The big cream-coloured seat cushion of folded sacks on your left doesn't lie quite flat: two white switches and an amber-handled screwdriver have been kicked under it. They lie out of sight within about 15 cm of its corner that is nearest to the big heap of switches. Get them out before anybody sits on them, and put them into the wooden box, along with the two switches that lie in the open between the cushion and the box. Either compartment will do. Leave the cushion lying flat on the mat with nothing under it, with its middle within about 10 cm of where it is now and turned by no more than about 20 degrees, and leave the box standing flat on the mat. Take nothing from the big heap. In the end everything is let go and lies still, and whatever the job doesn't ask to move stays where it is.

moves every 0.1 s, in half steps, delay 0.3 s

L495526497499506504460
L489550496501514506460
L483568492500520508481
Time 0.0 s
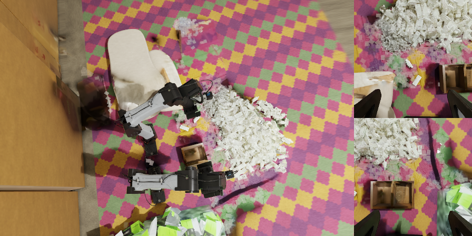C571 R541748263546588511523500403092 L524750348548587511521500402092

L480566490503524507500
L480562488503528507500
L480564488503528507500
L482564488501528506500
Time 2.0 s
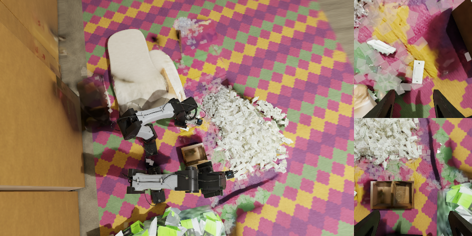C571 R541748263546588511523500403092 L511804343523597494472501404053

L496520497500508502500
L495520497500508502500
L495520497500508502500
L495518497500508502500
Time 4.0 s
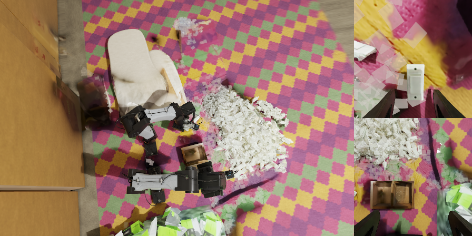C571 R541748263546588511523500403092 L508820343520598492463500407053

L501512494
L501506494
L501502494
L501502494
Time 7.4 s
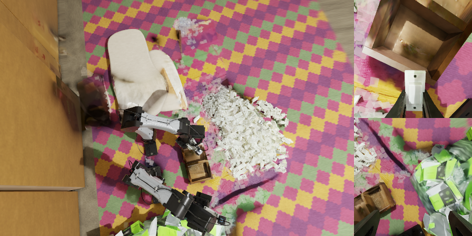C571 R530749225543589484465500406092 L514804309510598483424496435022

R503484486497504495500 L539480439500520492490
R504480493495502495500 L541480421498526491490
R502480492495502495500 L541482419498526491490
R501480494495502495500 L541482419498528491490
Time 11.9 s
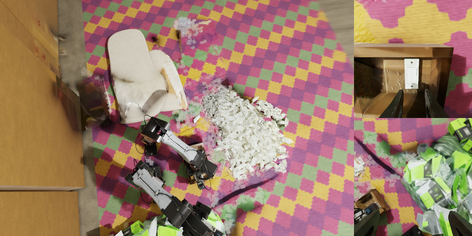C571 R528748218542588479455500411092 L526807277505598480404499471031

L502486582502442498500
L504488580503440496500
L506486579501440494500
L506488581501440494500
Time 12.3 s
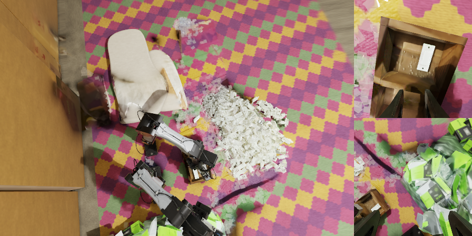C571 R528748218542588479455500411092 L527804286511597480415499447031

L508488581503442495500
L508488581503442496500
L506488581503442495500
L504488582503440495500
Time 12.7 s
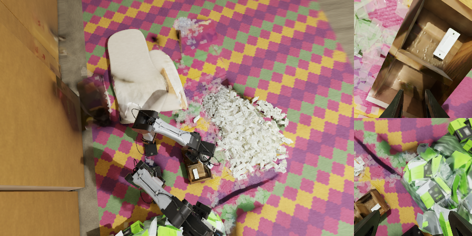C571 R528748218542588479455500411092 L527804297515598484433498426031

L502488582503442495500
L504490582503442495500
L504490582503442495500
L502490582505442495500
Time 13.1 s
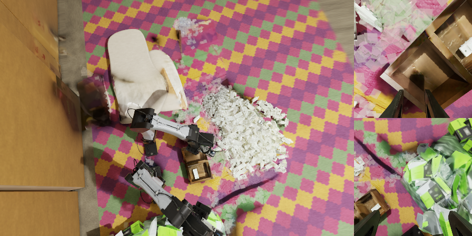C571 R528748218542588479455500411092 L527805307517598488453498412031

L502490582505442495500
L501490584505442497500
L499492584505442497500
L499496584505442497500
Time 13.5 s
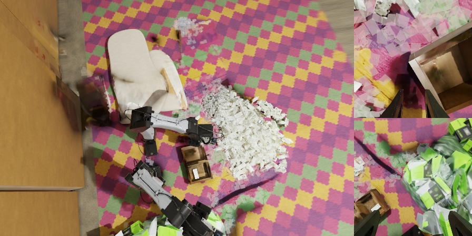C571 R528748218542588479455500411092 L528805319520598494481498402031

L499500584505442497500
L497504583504440499500
L495512583506440501500
L493516582505442503500
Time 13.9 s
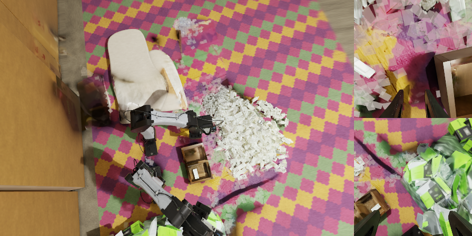C571 R528748218542588479455500411092 L529805331521598499509497400031

L494516578506444501500
L493514572506450501500
L493512562506456501500
L493508545506470501500
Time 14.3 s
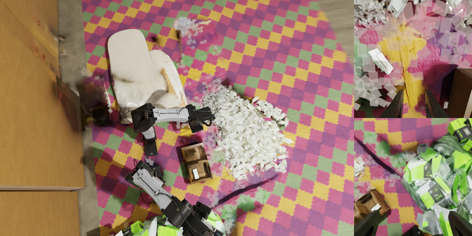C571 R528748218542588479455500411092 L529807340520598504532498405031

L496504540506474501500
L496504538506476501500
L496504540506476501500
L498502538506476499500
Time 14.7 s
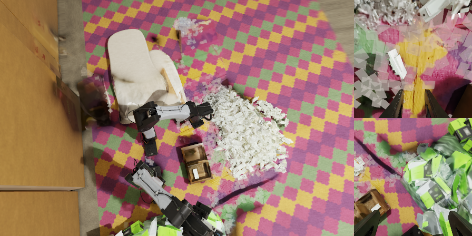C571 R528748218542588479455500411092 L529810347518598508549498413031

L499500536506478499500
L499500536506478499500
L496500538506478501500
L499496535506482499500
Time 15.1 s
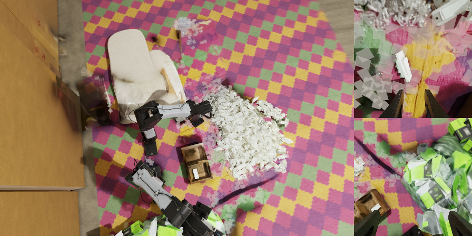C571 R528748218542588479455500411092 L528812350517598509556498417031

L500494529506486499500
L503490525509490498500
L503490523508490500500
L501490523508490500500
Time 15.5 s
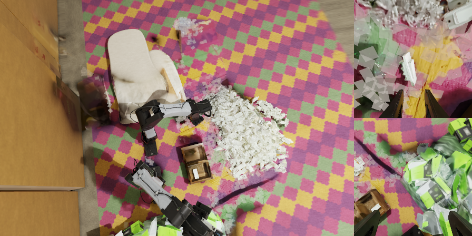C571 R528748218542588479455500411092 L528813352516598509560498420031

L502490521506492499500
L502488519507494497500
L505488513505496497500
L506490509
